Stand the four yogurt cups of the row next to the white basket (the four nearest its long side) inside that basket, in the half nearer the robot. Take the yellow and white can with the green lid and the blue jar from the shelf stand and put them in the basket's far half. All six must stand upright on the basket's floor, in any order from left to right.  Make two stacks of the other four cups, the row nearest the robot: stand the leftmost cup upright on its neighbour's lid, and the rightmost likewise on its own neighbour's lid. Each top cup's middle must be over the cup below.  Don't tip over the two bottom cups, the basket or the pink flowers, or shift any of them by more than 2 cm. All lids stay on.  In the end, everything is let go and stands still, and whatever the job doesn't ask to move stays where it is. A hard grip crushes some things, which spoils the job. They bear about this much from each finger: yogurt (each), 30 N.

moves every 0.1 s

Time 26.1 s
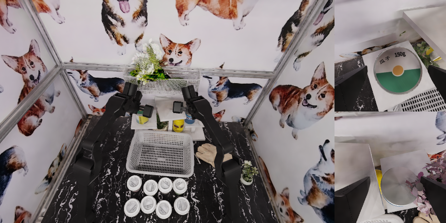C547 R535661405508570571599499490072 L465661403522575563595499468086

R502500501 L500506502
R502500500 L500506502
R502500500 L500507502
R502499499499500500500 L501505501
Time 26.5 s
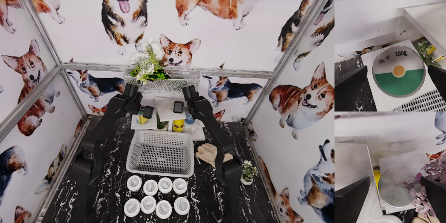C547 R535661405508570571599499489072 L465663404522575563595499468086

R503499499 L501504501
R502499500 L500503501
R500502500 L500503500
R500503500499499500500 L500504501
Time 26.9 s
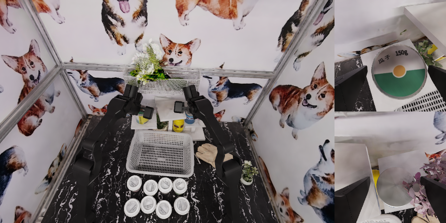C547 R536661405508571570599499489072 L465665404522575563595499468086

R500506500 L500505501
R500504500498500500500 L501504501
R500505500 L500505501
R500504500498500500500 L500505501
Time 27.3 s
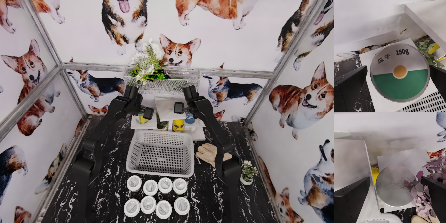C547 R536663405508572568600498490072 L465666404522575563595499468086

R500505500 L500505501
R499504500 L500504501
R500504500498500500500 L500503501
hold
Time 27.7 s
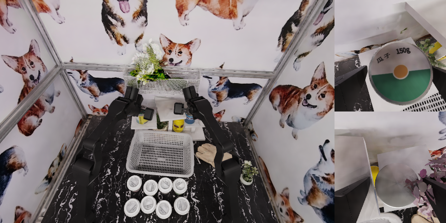C547 R536665405508574567600498490072 L465668405522575563595499468086

hold
hold
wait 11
R500500500500500500493 L500500500500500500493
R500500500500500500493 L499500500500500500493
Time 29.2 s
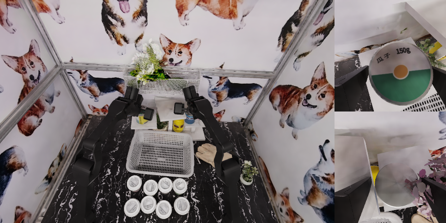C547 R536665405507574567600499491066 L465668405522575563595499468079

R500500500500500500486 L500499500500500500486
R501500500500500500486 L500499500500500500486
R501500500500500500486 L499500500500500500486
R500501500500500500486 L500499500500500500488
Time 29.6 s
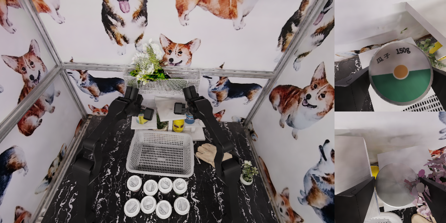C547 R536665405507574567600499491058 L465668405522575563595499468069

R500500500500500500486 L501500500500500500490
R500500500500500500493 L500500500500500500493
R500500500500500500493 L500501500500500500493
R501493500502501500493 L500500500
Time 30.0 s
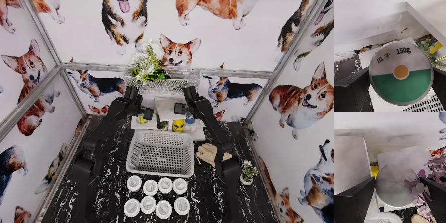C547 R536665405507574567600499490058 L465668405522575563595499468069

R499489499503500500490 L500499500
R500484499505500500490 L500498500
R500482499506500500490 L500498500
R500482499506500500490 L500496500
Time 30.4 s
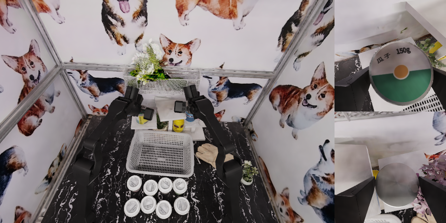C547 R536659405508570571599499490058 L465668405522575562595499468069

R500483499505500499490 L500497500
R500483499505500500490 L500496500
R500486499504500500490 L499498500
R501487498504500500490 L499497501
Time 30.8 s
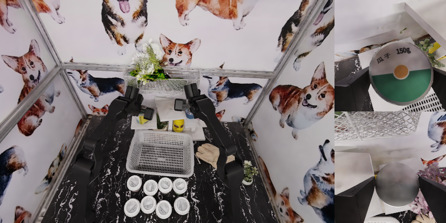C547 R536654405508566575599499490058 L466667405522575562595499468069

R500485497504500500490 L500496500
R501483497504500500490 L500495500
R501482496504500500490 L500495500
R500483496504500500490 L500496501
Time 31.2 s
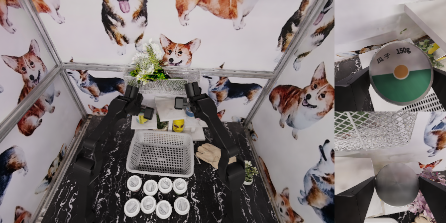C547 R536649403509562578599499490058 L466666405522575562595499468069

R500483497504500500490 L500497500
R500487498503500500490 L500498500
R501488496503500500490 L499496500
R501487495503500500490 L499496500
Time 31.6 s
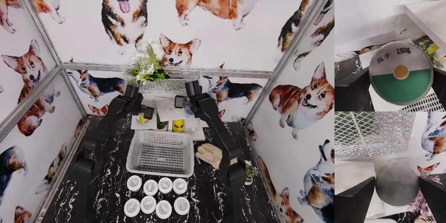C547 R536644402509559580599499490058 L466666405522575562595499468069

R500487494503500500490 L499496500
R500487494 L500496500
R500490495502499499490 L500497501
R500489496 L500497500
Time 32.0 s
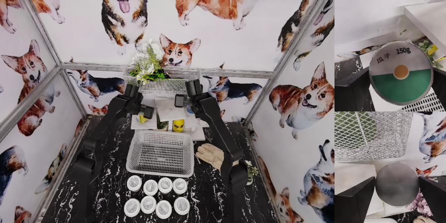C547 R536640400509556582600498490058 L466665405522575562595499468069

R500490496502500500490 L500496500
R501493498
R501493497 L500497500
R500493496501499500490 L500497500
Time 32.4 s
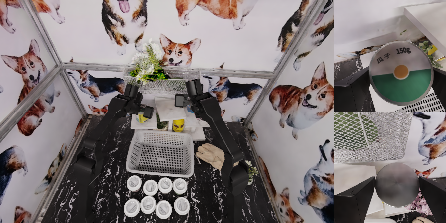C547 R536638399509555583600498491058 L466664405522575563595499468069

R500492495 L500498500
R500493495 L500498500
R500495496
R501495497 L500498500
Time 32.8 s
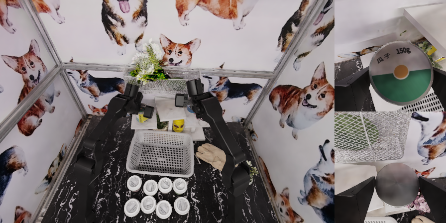C547 R536636398508555583600498491058 L466664405522575563595499468069

R501495497501500501490 L499497500
R500494496
R500494496
R500495496501499500490 L500499500
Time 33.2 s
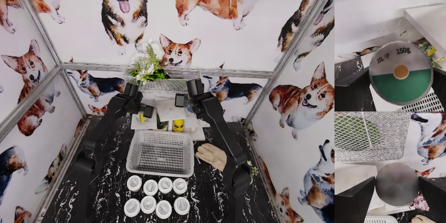C547 R535635396508555583600498492058 L465663405522575563595499468069

R501494496
R500494497
R500494496 L500499500
R501496497
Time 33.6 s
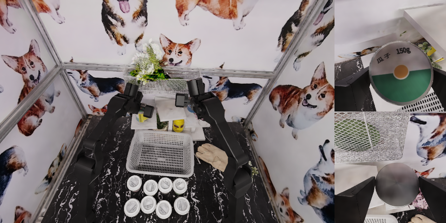C547 R535633395507554584600499492058 L465663405522575563595499468069

R500497498
R500498499
hold
R500498500
R499498500
R500498499
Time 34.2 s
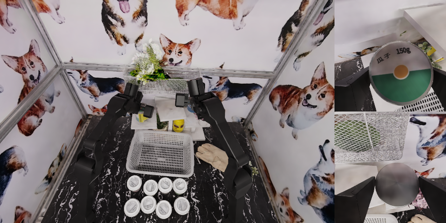C547 R535633394507554584600499492058 L465663405522575563595499468069

hold
hold
hold
L506499494
L523500477498499500490
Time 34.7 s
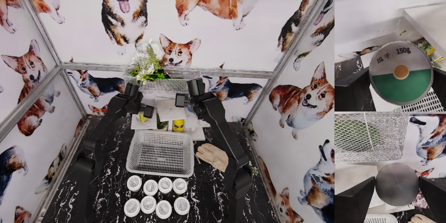C547 R535633394507554584600499492058 L467663403521575562595499469069

L541501455498497500490
L549501437499496499490
L542504432499496499490
L530504440500497499490
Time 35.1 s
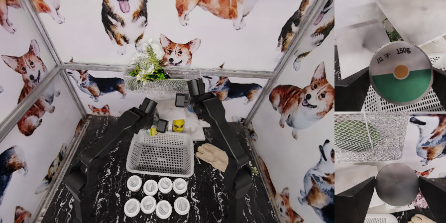C547 R535632394507554584600499492058 L483663378518576563596499473069

L516504460
L506501483
L501500497
hold
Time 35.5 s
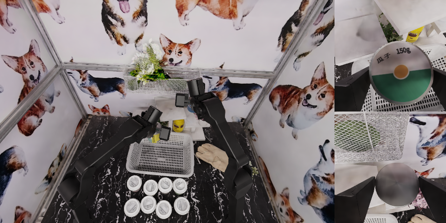C547 R535632394507554584600499492058 L486663371517576563597499474069

hold
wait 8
L500504501
L502513504
L505525508
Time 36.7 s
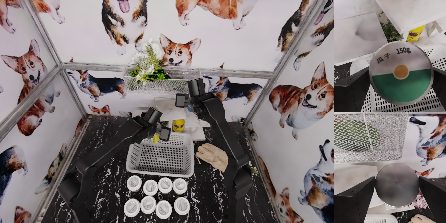C547 R536632394507554584600499492058 L486666372517575563597499475069

L506536510500501500490
L506547510500502500490
L504553507
L501555505500502500490
